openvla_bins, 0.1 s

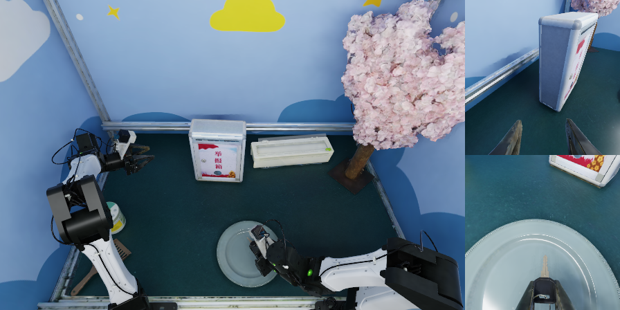R 73 298 845, -54 -12 84, 76 -51 42, 20. L -297 -7 907, 83 -25 50, 53 65 -55, 46. Camera 895, 1 -64 -76

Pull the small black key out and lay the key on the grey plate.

128 129 129 128 128 128 0 128 128 128 128 128 128 128
